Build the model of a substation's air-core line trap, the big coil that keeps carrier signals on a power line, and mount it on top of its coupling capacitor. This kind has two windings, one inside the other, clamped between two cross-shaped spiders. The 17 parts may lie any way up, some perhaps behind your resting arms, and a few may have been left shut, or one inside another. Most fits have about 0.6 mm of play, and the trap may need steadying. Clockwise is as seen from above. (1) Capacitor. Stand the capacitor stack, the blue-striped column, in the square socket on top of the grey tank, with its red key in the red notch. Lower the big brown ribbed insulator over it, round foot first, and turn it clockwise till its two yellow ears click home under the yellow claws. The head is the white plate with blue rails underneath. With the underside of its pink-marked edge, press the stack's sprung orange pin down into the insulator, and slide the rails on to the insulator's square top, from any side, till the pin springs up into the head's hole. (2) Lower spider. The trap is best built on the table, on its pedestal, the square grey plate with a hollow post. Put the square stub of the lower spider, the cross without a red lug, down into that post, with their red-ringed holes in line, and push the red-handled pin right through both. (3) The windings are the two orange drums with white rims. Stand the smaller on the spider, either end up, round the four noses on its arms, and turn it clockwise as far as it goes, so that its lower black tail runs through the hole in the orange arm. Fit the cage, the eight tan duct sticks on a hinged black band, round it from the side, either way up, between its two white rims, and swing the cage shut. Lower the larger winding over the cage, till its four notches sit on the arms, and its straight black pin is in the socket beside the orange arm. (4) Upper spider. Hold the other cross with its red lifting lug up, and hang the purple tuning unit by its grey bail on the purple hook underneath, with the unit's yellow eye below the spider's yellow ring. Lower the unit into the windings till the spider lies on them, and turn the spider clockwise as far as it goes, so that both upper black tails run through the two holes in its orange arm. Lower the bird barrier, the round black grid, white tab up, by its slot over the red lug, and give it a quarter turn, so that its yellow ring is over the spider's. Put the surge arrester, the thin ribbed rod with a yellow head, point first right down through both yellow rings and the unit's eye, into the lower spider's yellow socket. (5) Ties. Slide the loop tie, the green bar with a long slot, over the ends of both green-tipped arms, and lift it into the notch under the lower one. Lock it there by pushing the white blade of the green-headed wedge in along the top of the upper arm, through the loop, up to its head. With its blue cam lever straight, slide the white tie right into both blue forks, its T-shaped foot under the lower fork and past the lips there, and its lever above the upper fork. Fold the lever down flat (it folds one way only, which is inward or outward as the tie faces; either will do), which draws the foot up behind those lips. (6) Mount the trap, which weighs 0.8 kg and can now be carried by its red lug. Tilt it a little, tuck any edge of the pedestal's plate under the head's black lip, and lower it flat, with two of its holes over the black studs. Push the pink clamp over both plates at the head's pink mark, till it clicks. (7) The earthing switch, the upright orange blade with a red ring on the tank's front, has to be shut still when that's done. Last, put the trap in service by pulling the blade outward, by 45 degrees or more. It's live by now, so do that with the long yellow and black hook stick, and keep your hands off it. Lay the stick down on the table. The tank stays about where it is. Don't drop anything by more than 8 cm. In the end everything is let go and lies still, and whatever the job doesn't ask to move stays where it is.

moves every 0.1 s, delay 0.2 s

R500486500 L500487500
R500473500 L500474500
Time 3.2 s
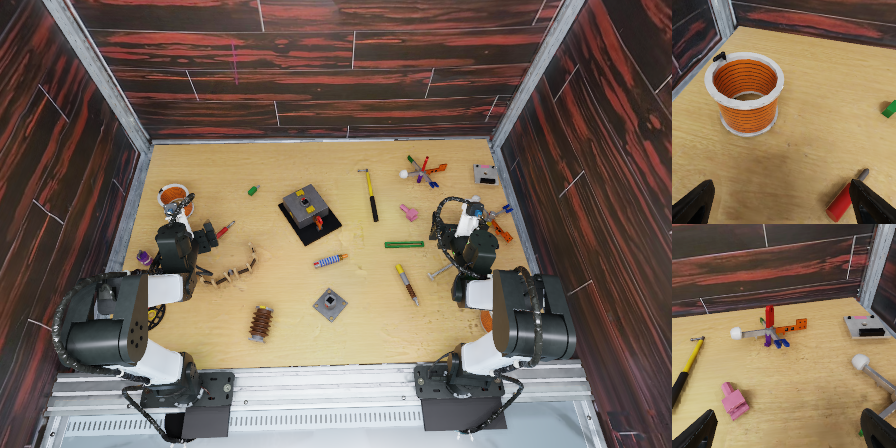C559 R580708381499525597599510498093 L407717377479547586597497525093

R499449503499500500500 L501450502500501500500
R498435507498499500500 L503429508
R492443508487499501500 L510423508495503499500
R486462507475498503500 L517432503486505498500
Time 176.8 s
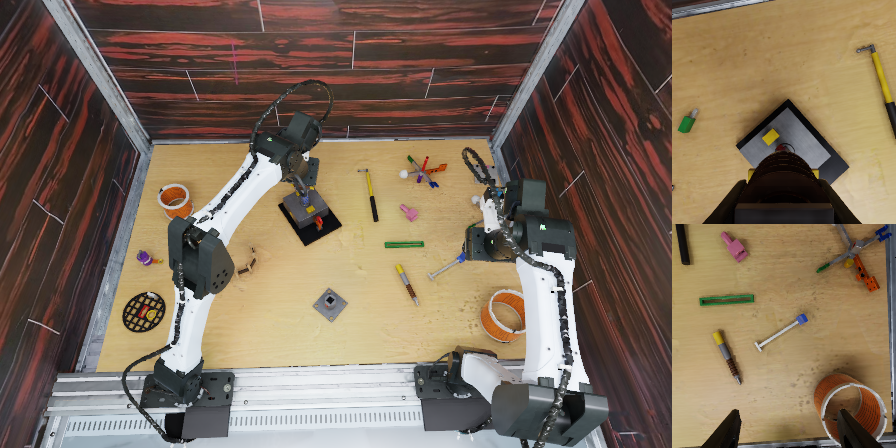C559 R581682343501593538600501496062 L482695402507588547599500484049

L502504499
L502512500
L502519500
L503525500
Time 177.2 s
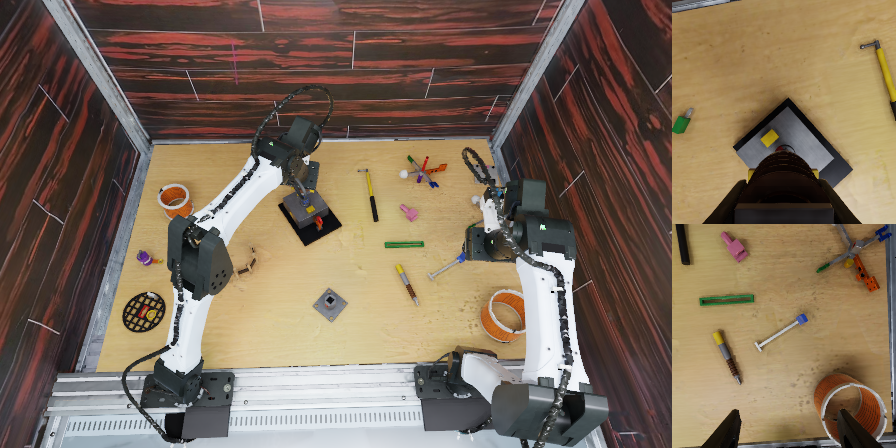C559 R581682343501593538600501496062 L482699401507588547599500484049

L504525501503500499490
L504515502503500499490
L502511502503500499490
L502511502503500499490
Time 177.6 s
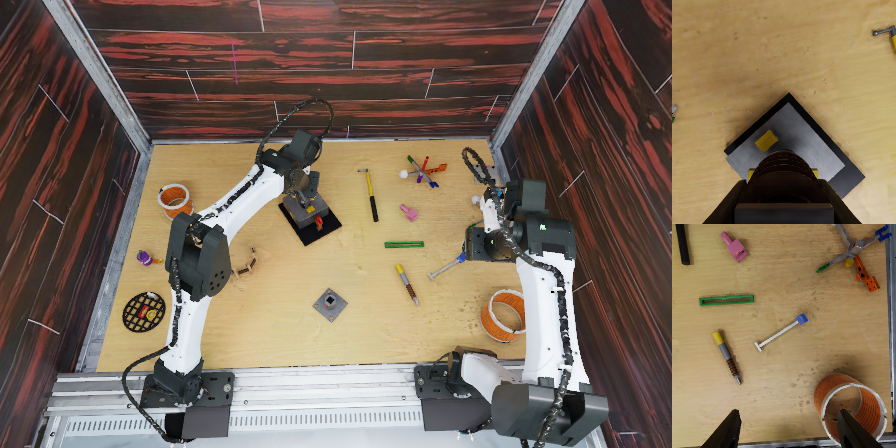C559 R581682343501593538600501496062 L482708401508588547599500483049

L501510500
L501507499
L501503500
L501504500
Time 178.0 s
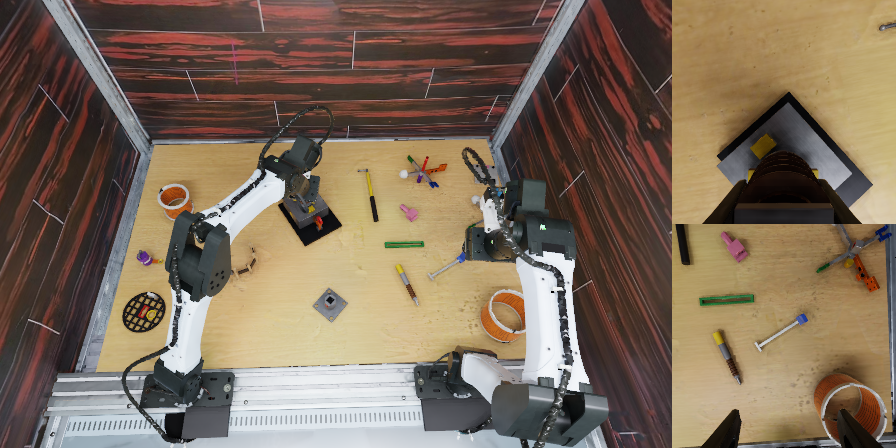C559 R581682343501593538600501496062 L482712402508588548599500483049

L500505499
L500505499
L500506499
L500507498
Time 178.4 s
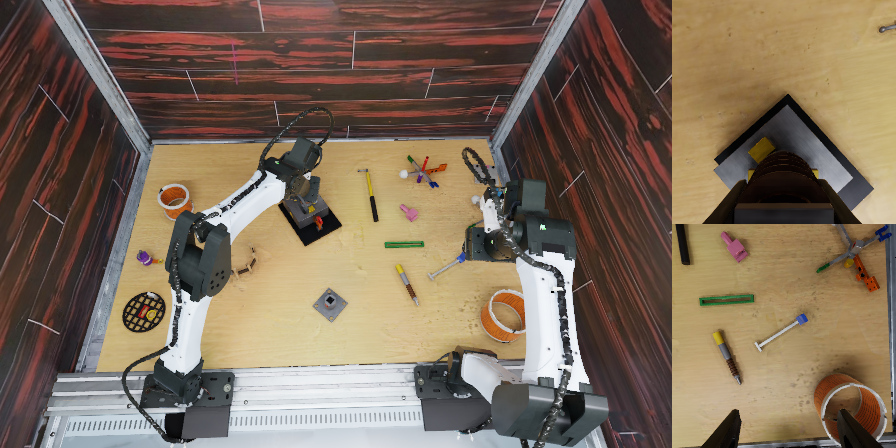C559 R581682343501593538600501496062 L482713402508587548599500483049

L499508497500500501490
L499508496
L498508496499500501490
L498511495498500502490
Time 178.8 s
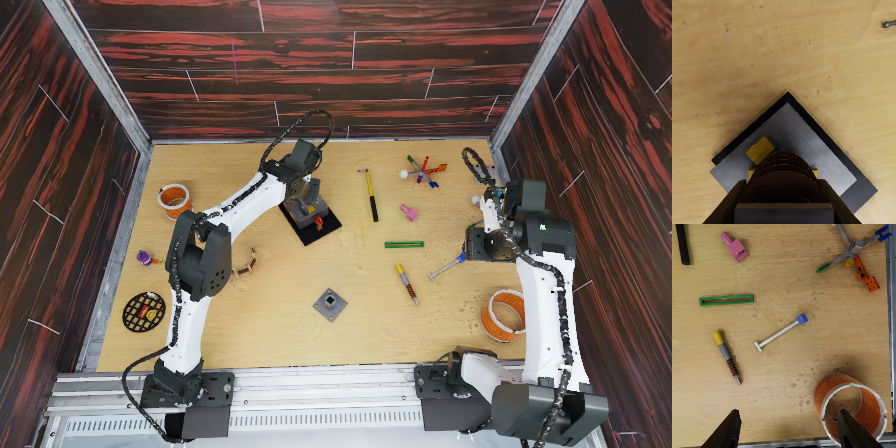C559 R581682343501593538600501496062 L482714402509587548599500483049

L498511494
L498511494
L498511494
L498511494
L498511494
L498511494
L498511494
L498511495
L498511495497500502490
L498510495497500502490
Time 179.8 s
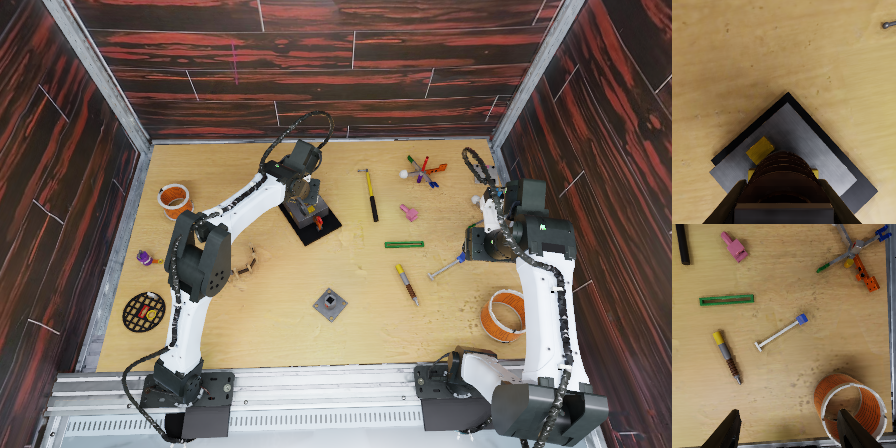C559 R581682343501593538600501496062 L482714402509587549599499483049

L498510495497500502490
L497510496497502502490
L496509496497503502490
L496509496497507501490
L497509496497510501490
L498508496497513501490
L499508496497514502490
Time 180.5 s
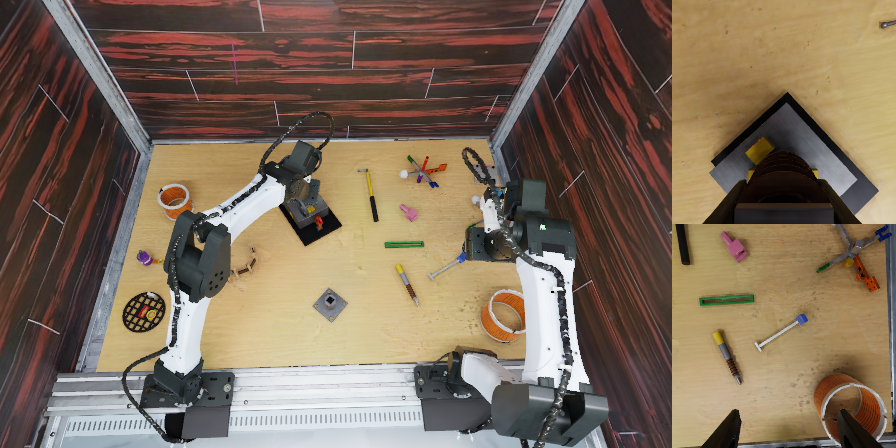C559 R581682343501593538600501496062 L482714402510586549598500481049

L499508496497515502490
L499508496497516501490
L499508495497517501490
L499508495497518501490
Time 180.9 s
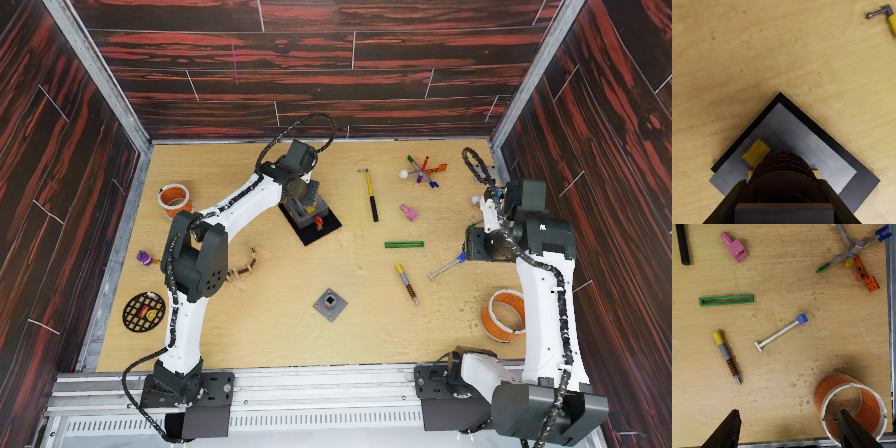C559 R581682343501593538600501496062 L482714402515587548596500471049

L499508496497518501490
L499508495498518502490
L499508496498519502490
L498508496498519502490
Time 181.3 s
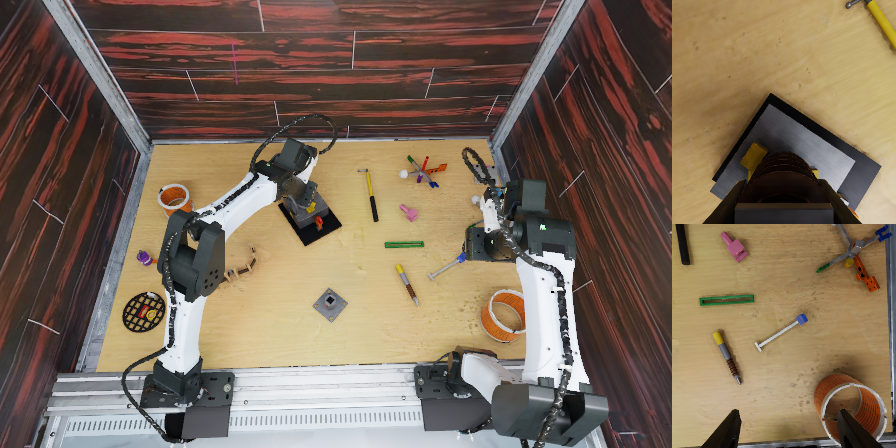C559 R581682343501593538600501496062 L482714401521587545591500458049

L498508496497519501490
L498508496497518501490
L498508496497518501490
L498508496497518502490
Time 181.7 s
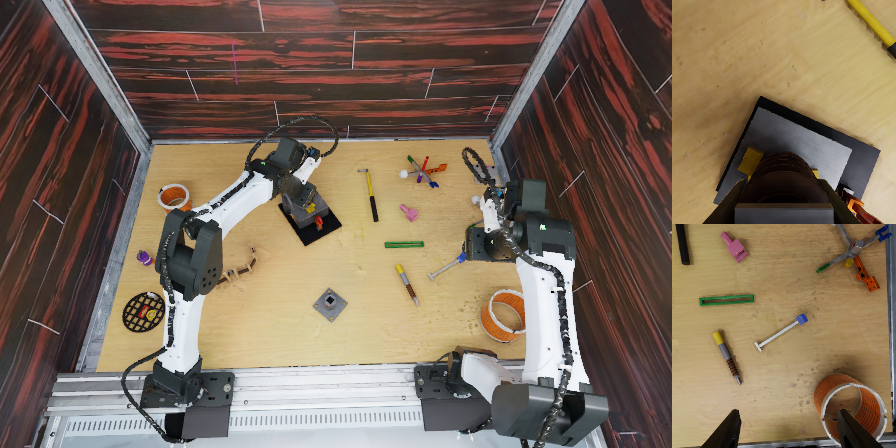C559 R581682343501593538600501496062 L483714401528586542583500444049

L498508497497517502490
L498508497497517502490
L498508497497516502490
L498508497497516502490
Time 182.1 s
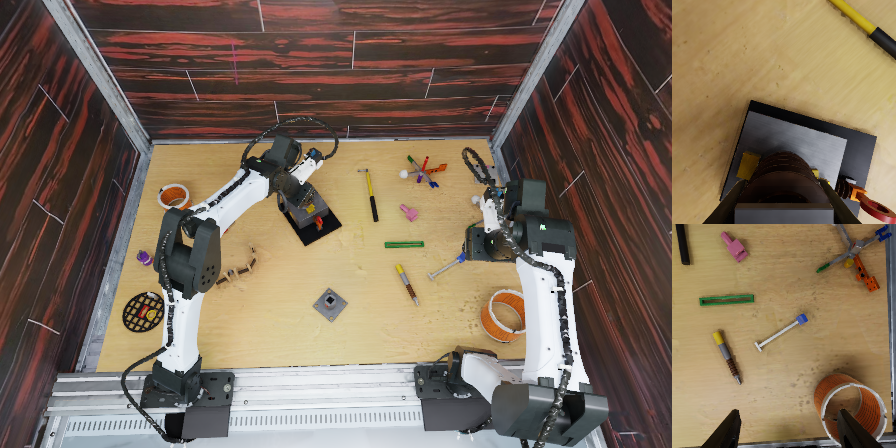C559 R581682343501593538600501496062 L483714401534586538574500433049

L498508497497514502490
L498508497497513502490
L498508497497511502490
L498508497497509502490
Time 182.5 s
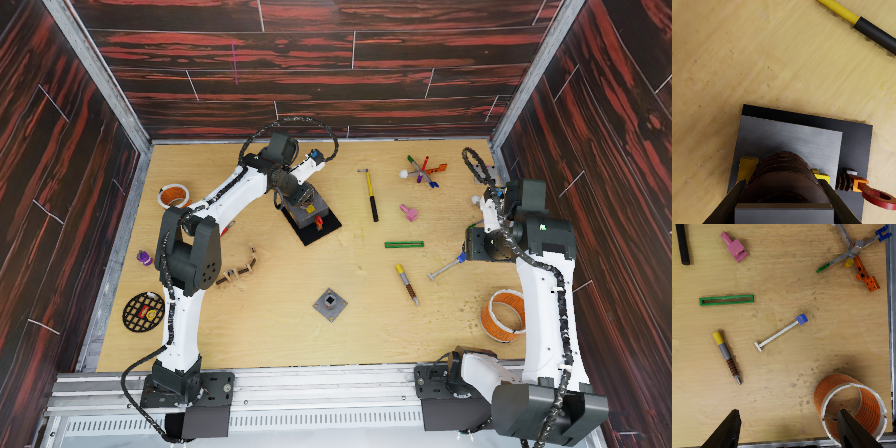C559 R581682343501593538600501496062 L483714401538586533566500425049

L498508497497508502490
L498508497497508502490
L498508497497508502490
L498508497497508502490
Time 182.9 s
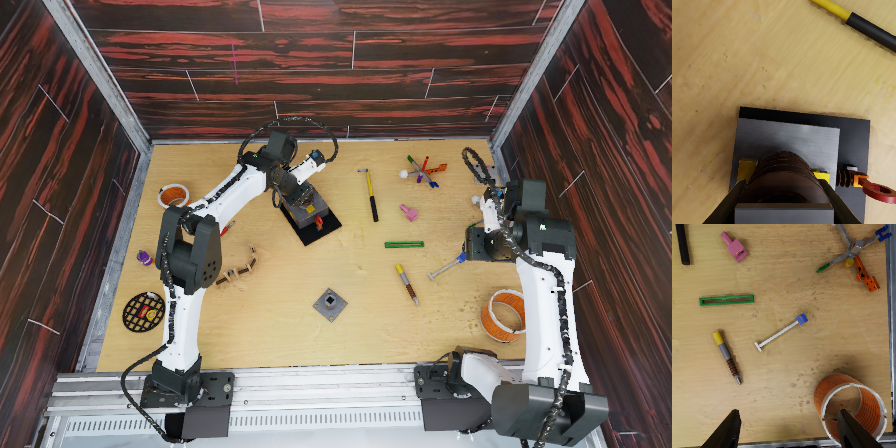C559 R581682343501593538600501496062 L483714401539586531562501421049

L498508497497508502490
L498508497497509501490
L498508497497509501490
L498508497497508501490
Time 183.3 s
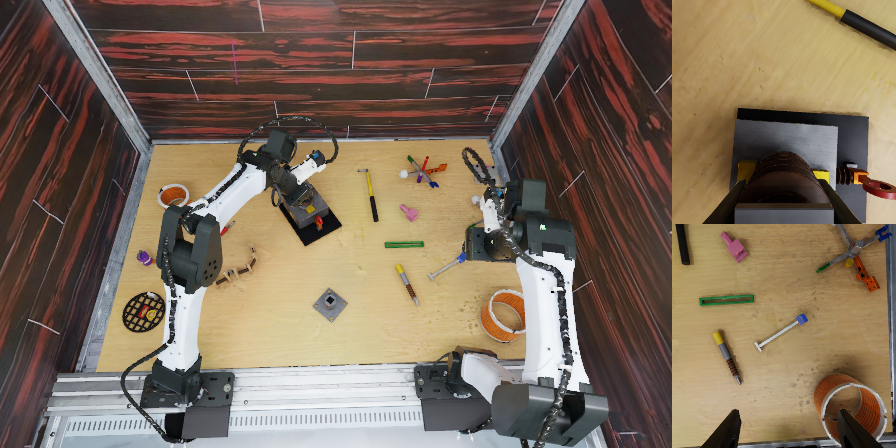C559 R581682343501593538600501496062 L483714401540587530559501419049

L498508497497507502490
L498508497497507502490
L497508497497506502490
L497508497497505501490
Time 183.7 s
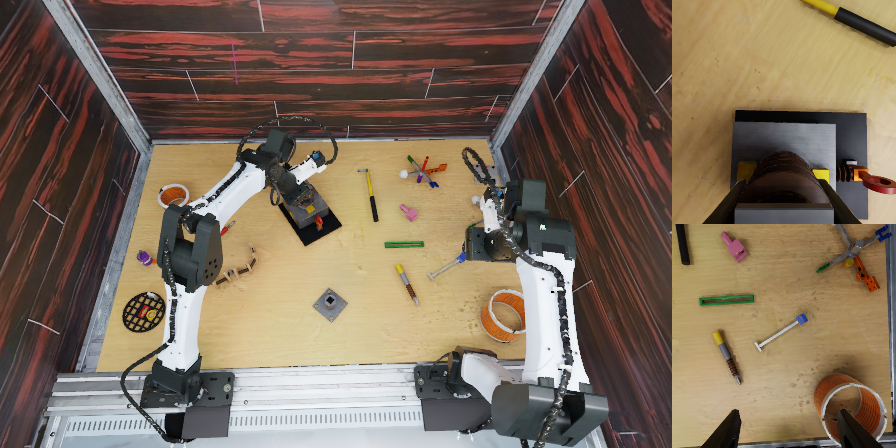C559 R581682343501593538600501496062 L483714401542587528555501417049

L497508497497505501490
L498508497497504501490
L497508498497504501490
L497508498497504501490
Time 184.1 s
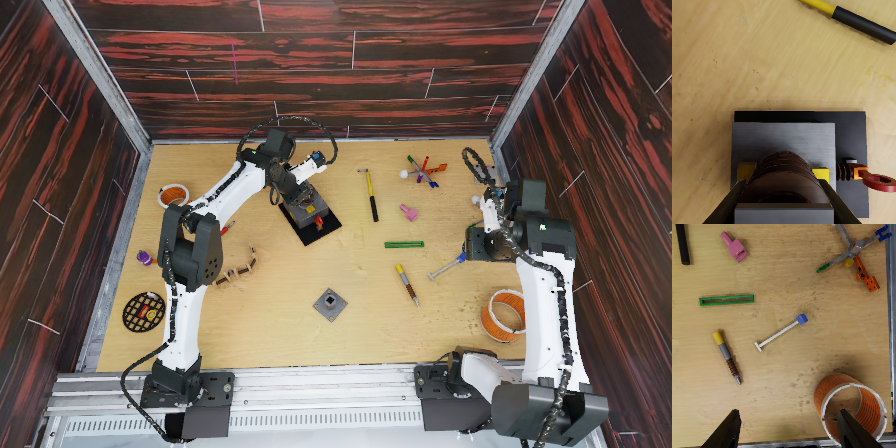C559 R581682343501593538600501496062 L483714401542587527554501416049

L497508498497504501490
L497507498497504502490
L498508497497504502490
L497508498497503502490
L497508498497503501490
L497508498497503501490
L497508498497503501490
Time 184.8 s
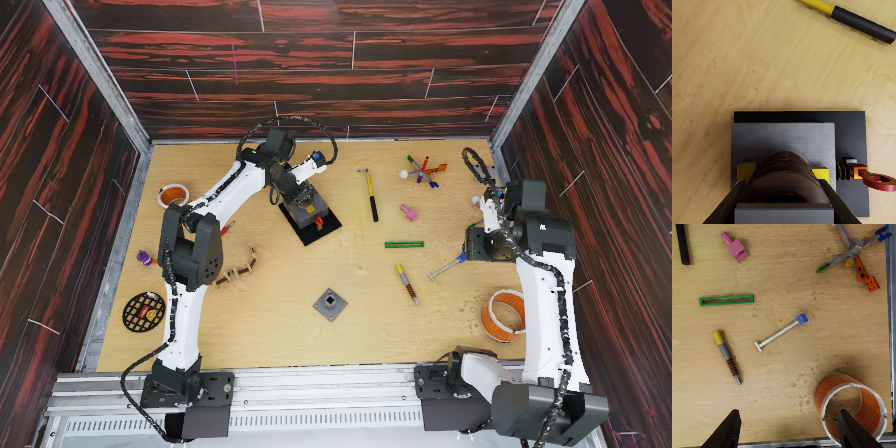C559 R581682343501593538600501496062 L483714401542587527553501415049

L497508498497503501490
L497508498497503501490
L497507497497503501490
L497507497498503501490
L497507497498503502490
L498507497498503502490
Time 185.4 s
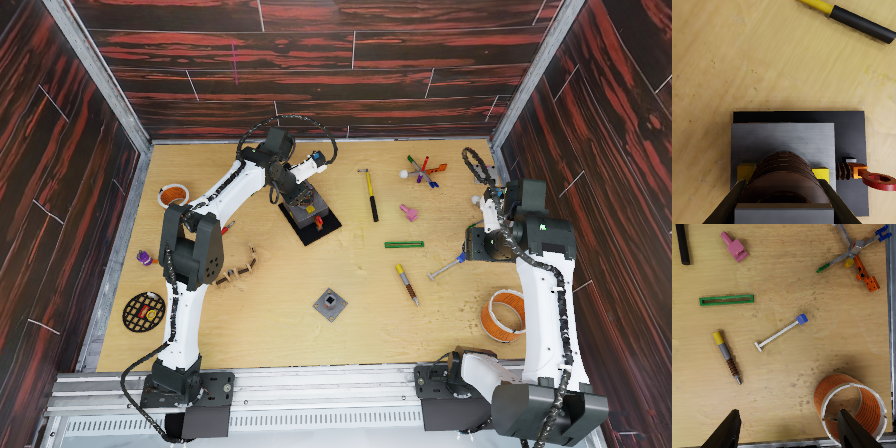C559 R581682343501593538600501496062 L483714401542587526553500415049

L497507497498503502490
L497507497499502501490
L498507497
L498507497499502501490
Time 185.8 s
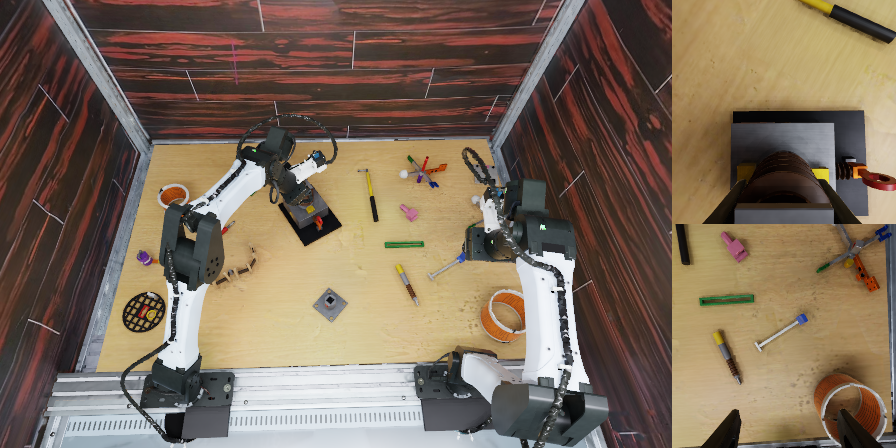C559 R581682343501593538600501496062 L483714401542587526553499415049

L497507497499502501490
L497507497499502501490
L500503498500501501490
L502500499501499500490
L502499499
L502499499
L502499499501499499516
L502499499501499499516
L502499499501499500514
L503497500
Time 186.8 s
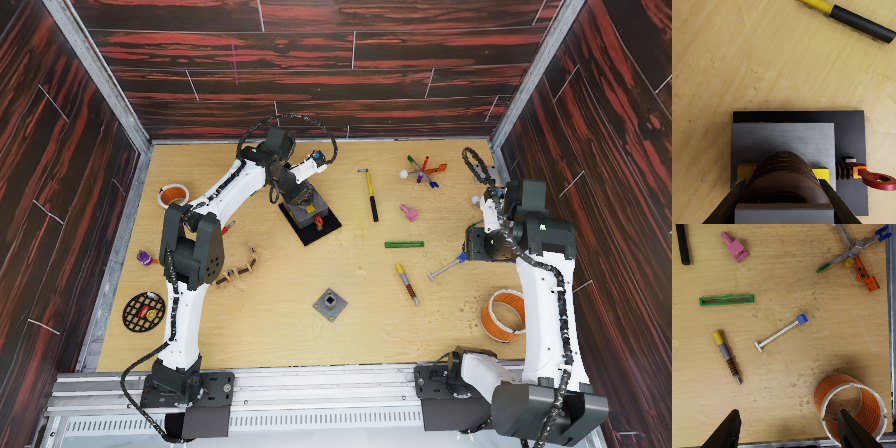C559 R581682343501593538600501496062 L483715401542587525553499415056

L503497500
L503497500
L500493500
L497490500501498499500
L495486498
L493481497
L491474495502498498500
L490466493502498498500
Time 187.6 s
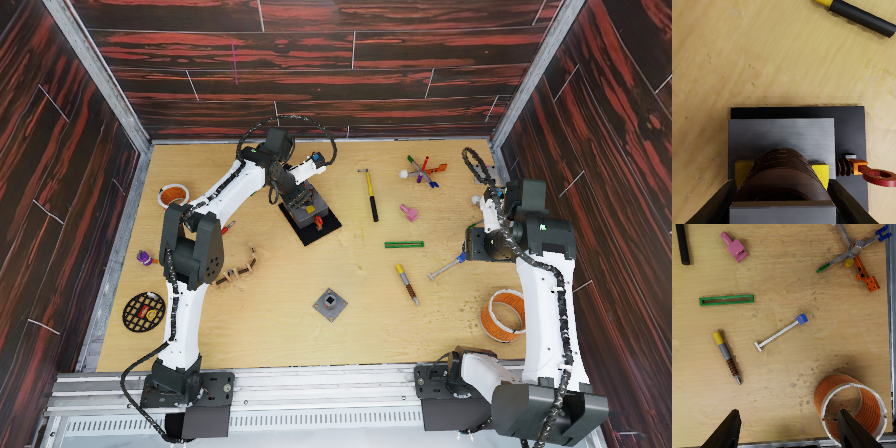C559 R581682343501593538600501496062 L482715400542588524552499415064

L493466494503499498500
L497470495503499497500
L501477497503499497500
L502480498503499497500
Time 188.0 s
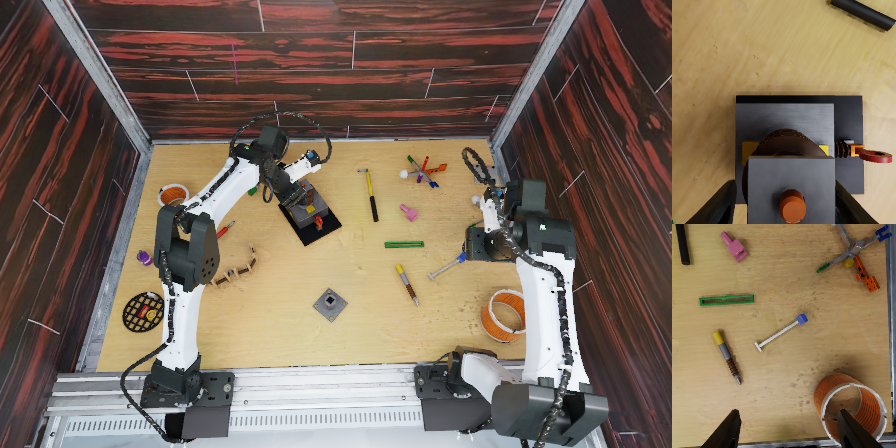C559 R581682343501593538600501496062 L479712399541588524553498415064

L502480499503499497500
L503480499503499497500
L503480499503499497500
L503480500504499497500
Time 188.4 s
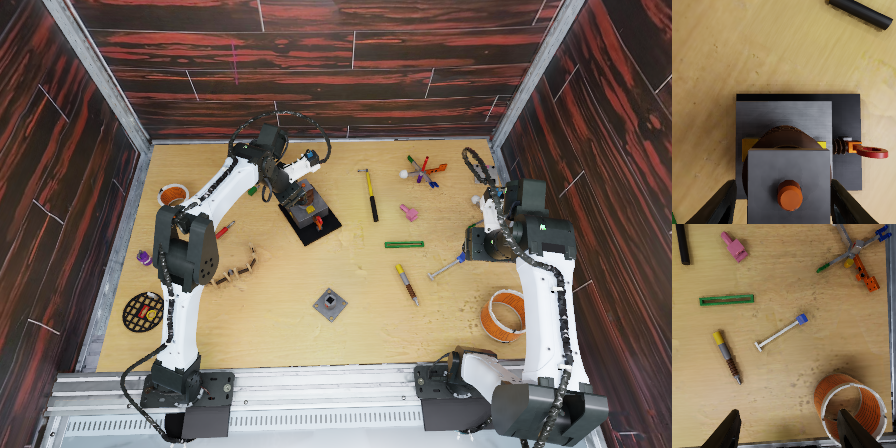C559 R581682343501593538600501496062 L479712398540588523553498415064

L503480500504499497500
L503480500504499497500
L503480500504499497500
L503480500504499497500
L503480500504499497500
L503482500503499497500
L503488500502499497500
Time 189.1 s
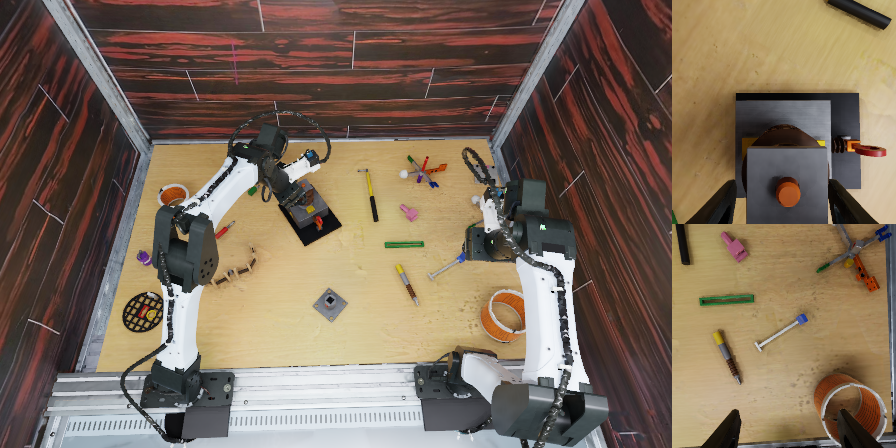C559 R581682343501593538600501496062 L479711398541588524553499415064

L503496500
L503501500
L502502500
L502502500
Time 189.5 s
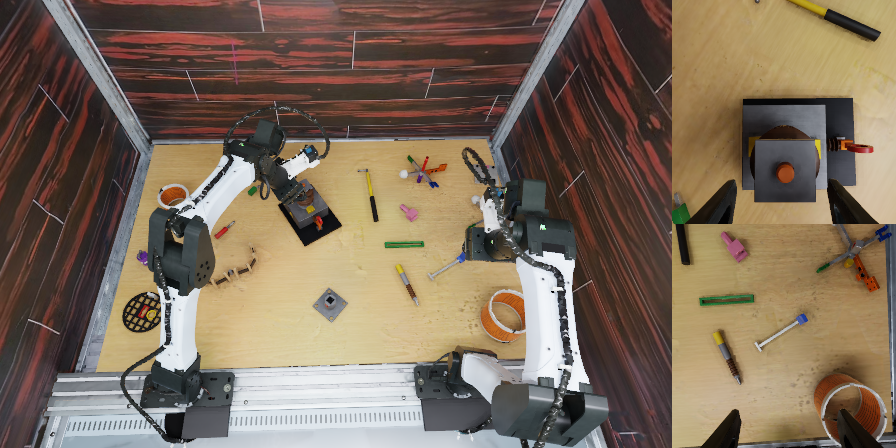C559 R581682343501593538600501496062 L479706398542587526553500415064

L502502500
L503502501
L502502501
L502501501
L502501501
L502501501
R503497511501500500515 L495494499499497500500
R506493522502501500515 L487487496499496500500
R510494536505501500508 L480481494499494501500
R513495545507501500500 L474477492498493501500
R514497547509501500500 L473479491497492501500
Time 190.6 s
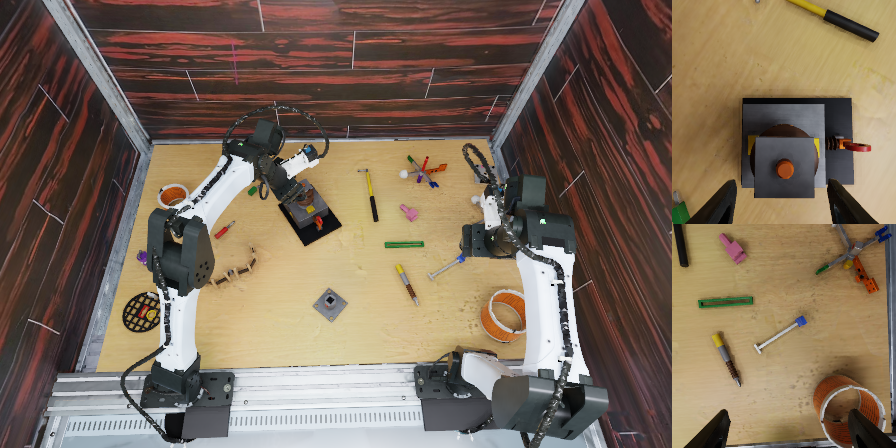C559 R582682346501593537600501496077 L478705398542587527554500416064

R514497549510500500500 L468482488496490502500
R514498550511499500500 L464485484495488503500
R515499550511499500500 L460484482495486503500
R511497540510499500500 L468489486496489503500
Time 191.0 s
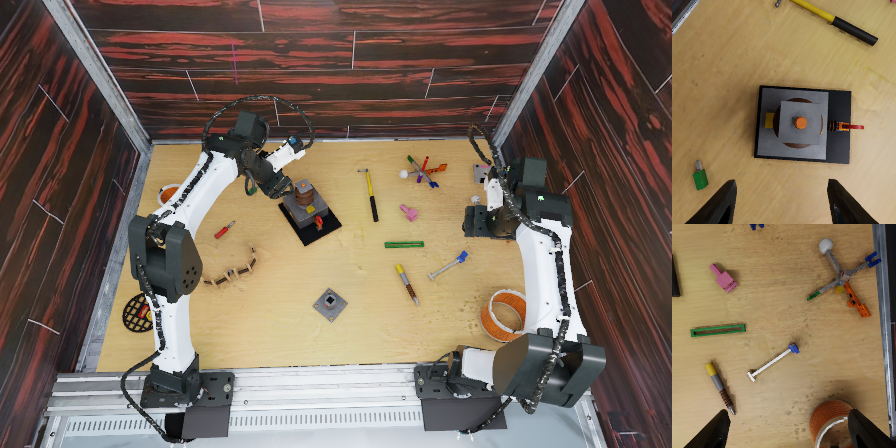C559 R586684358502592539600501493077 L470696396541586530560500420064

R511498539510499499500 L467490485496488503500
R513499541511498499500 L465493483495487503500
R516501546511499499500 L460492479494484504500
R514500539510499499500 L466493484495487504500
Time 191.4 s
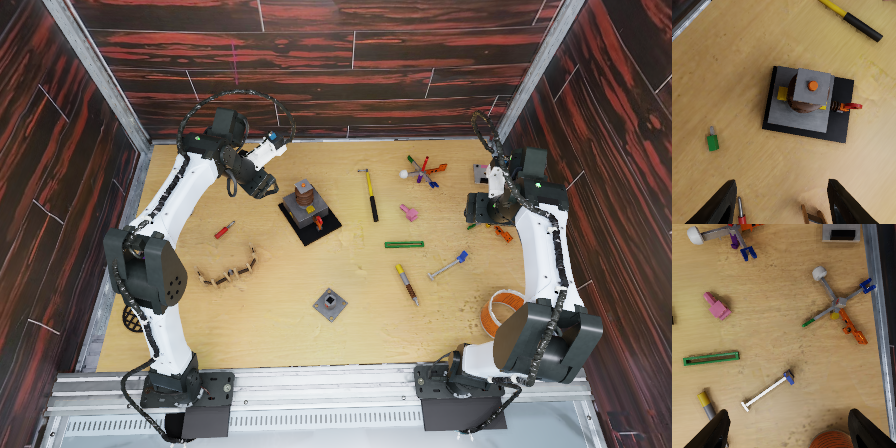C559 R590687369502590544600502492077 L460690391538587533568498427064

R513501539510498499500 L467492482496486504500
R515500541511498499500 L466496479495486504500
R518503546511498499500 L460497474494484504500
R515502538510498499500 L467497480495486503500
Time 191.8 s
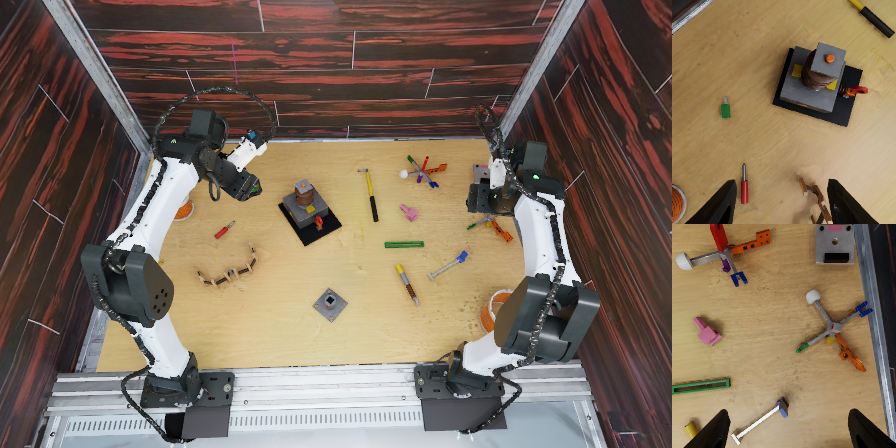C559 R594690378502588548600502491077 L451685386533588536577498436064

R514503537510498498500 L468497478496486503500
R516503538511498498500 L468500475495485503500
R519507543512499498500 L463501470494483504500
R516505536510499498500 L469500478495486504500
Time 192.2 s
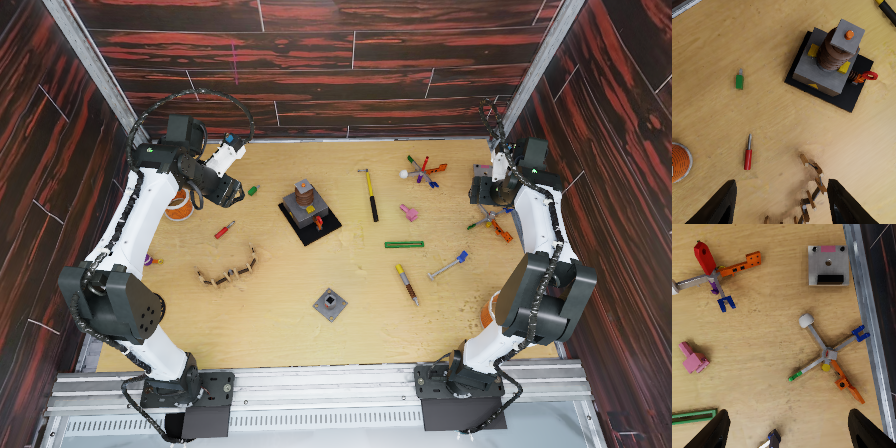C559 R599695388503586552599503490077 L442682379527588538584497446064

R517506536510498498500 L470501476495485504500
R518504538511498498500 L469504473495484504500
R522508543513498497500 L464506466493482504500
R517506534511498498500 L472504474495486503500
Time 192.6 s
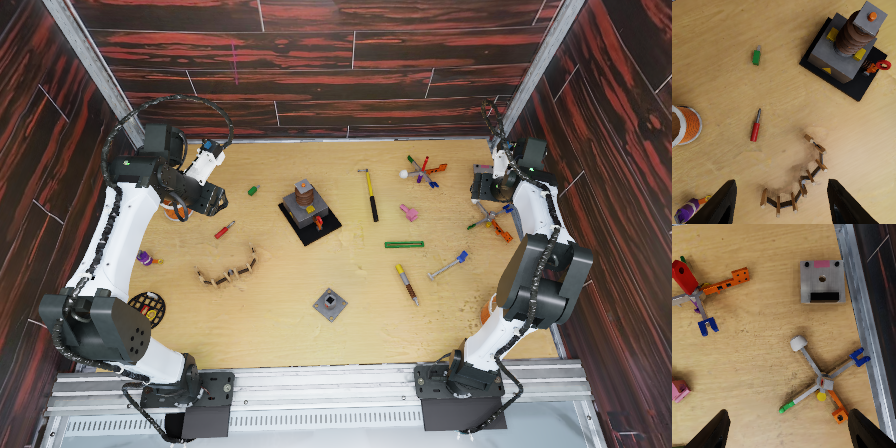C559 R604701396503583555599503489077 L433679371521589540591497458064

R517508533510498498500 L474505474495486503500
R519507535511498497500 L474509471494485503500
R523511540512499497500 L469510465493482503500
R517508531510499497500 L475507474495486503500
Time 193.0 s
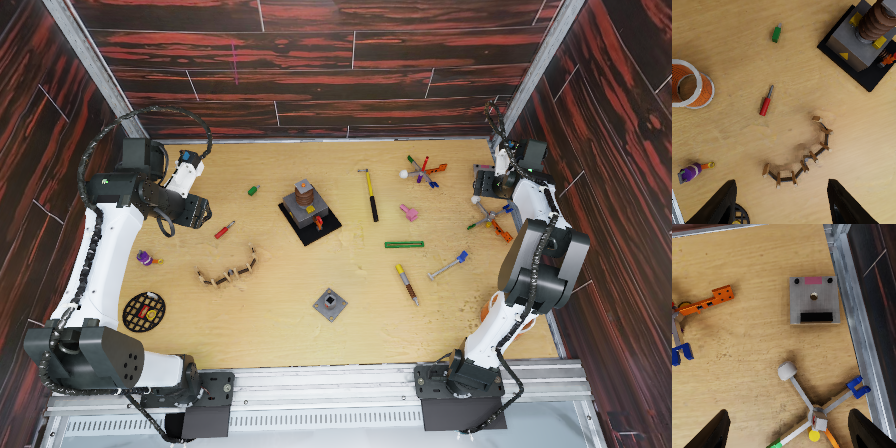C559 R609708404504581559599503489077 L426678362515590541596497471064

R517510530510498497500 L477507473495485504500
R518508531511498497500 L478511472494485504500
R520510533512498496500 L476513468493484503500
R516508527510498497500 L479510475494487503500
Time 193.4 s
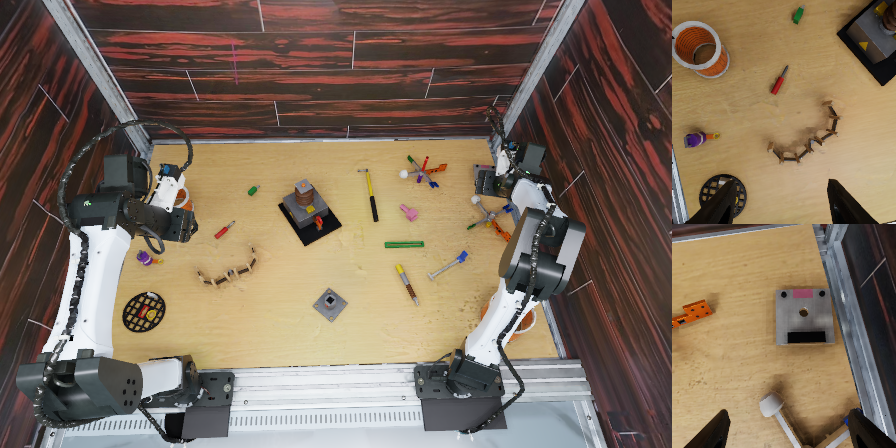C559 R614715411505578562599503488077 L419678353509590542599497484064

R512506524509498497500 L482509479495488503500
R510500524509498497500 L485510482494489503500
R510499525509498497500 L486511481494490502500
R509500521508498497500 L487510483494491502500
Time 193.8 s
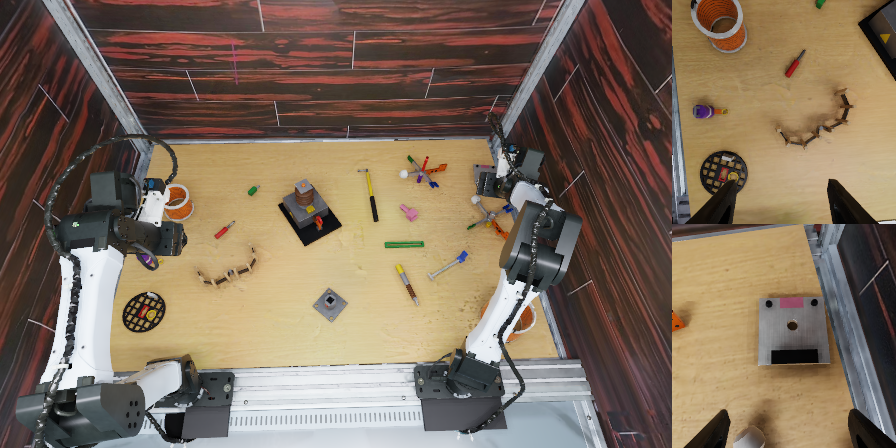C559 R619722416507576565599502488077 L415679345504591542600498496064

R508501518507498498500 L488509486494492502500
R505497515506498498500 L490509490494494502500
R504495516506498498500 L491508492494494502500
R502495516506498498500 L491508491495494503500
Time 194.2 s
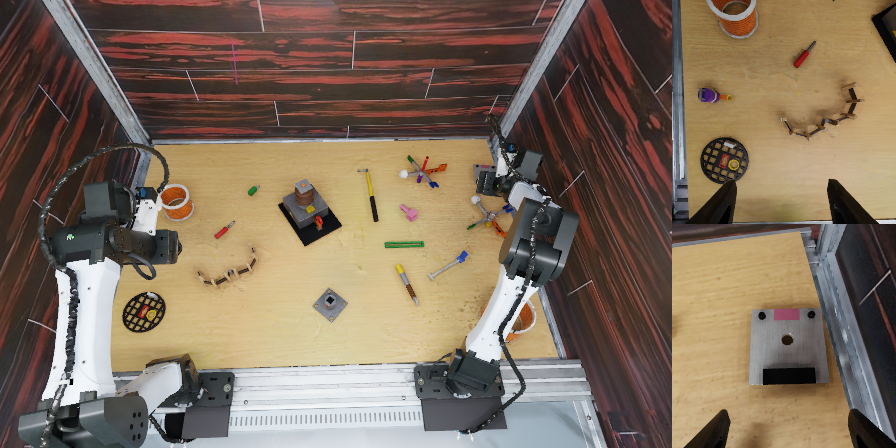C559 R620725419507574567599502488077 L413680340501591541600498503064

R501497517506498498500 L491507490495494503500
R500499517505498498500 L490506489495494503500
R499499515504498498500 L491506491495494502500
R499496514504498498500 L492508494494495502500
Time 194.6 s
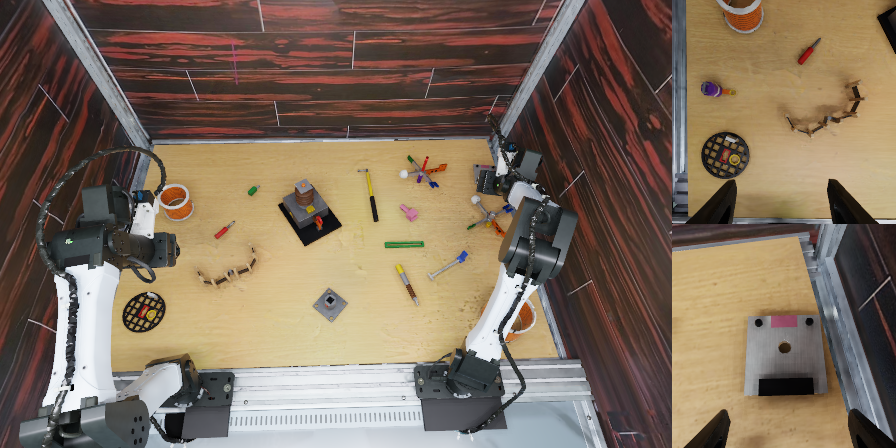C559 R621726421508573568599501488077 L412680339499591541600498506064

R500493512505498498500 L493508496494496502500
R501493511505498498500 L493508497494497502500
R500494510504498499500 L493508497495497502500
R499494510504498499500 L493508497495497502500
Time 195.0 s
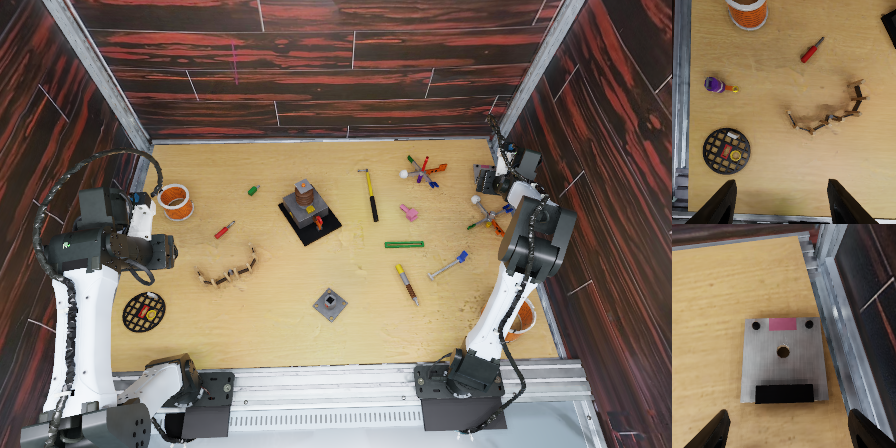C559 R622727422508573568599501488077 L412679337498591541600498508064

R498494510504498499500 L494508498495497502500
R498495509504498499500 L494508498495498502500
R498495509504498499500 L494507498495498502500
R498495509504498499500 L494507498495498502500
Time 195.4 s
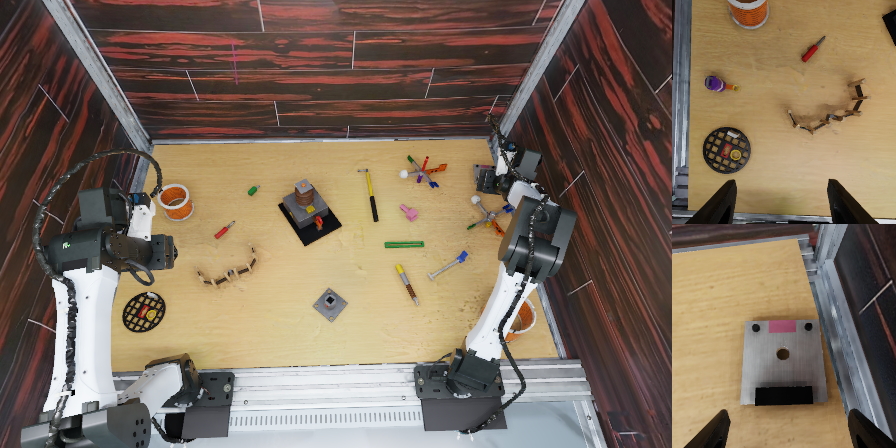C559 R622726422508572568599501488077 L411680337498591541600498508064

R498495509504498499500 L494507498495498502500
R498495509504498499500 L494507498495498502500
R498496508503498499500 L494507498495498502500
R499497506502498499500 L495507498495498502500
R500497504 L496506499496499502500
R500498503 L498503500
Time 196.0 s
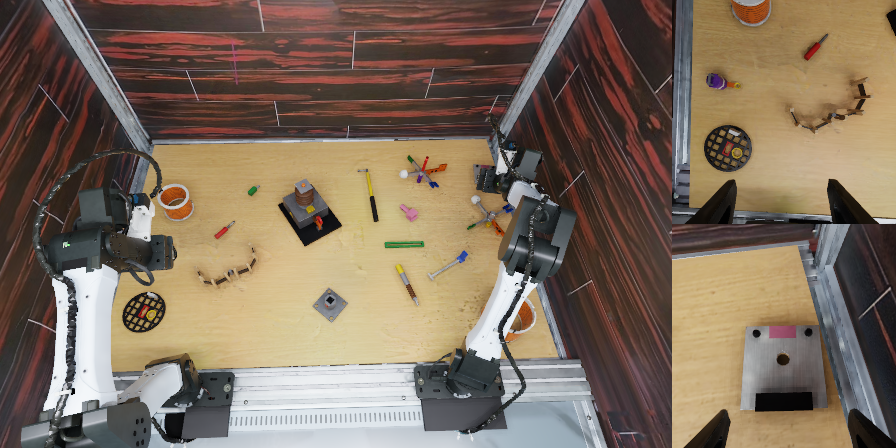C559 R622726423508571570599501488077 L411680337497592539600499509064

R499498502 L499502500
R499499502
hold
hold
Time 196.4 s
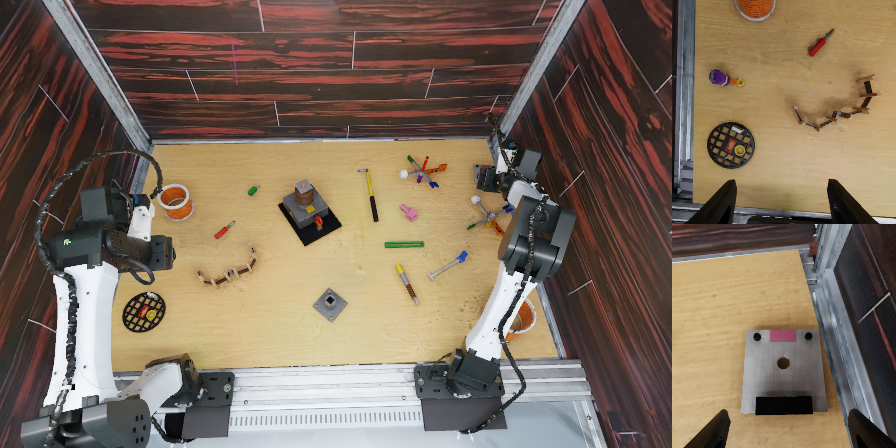C559 R622725424507571570599501489077 L410681337496593538600500510064

hold
hold
hold
hold
hold
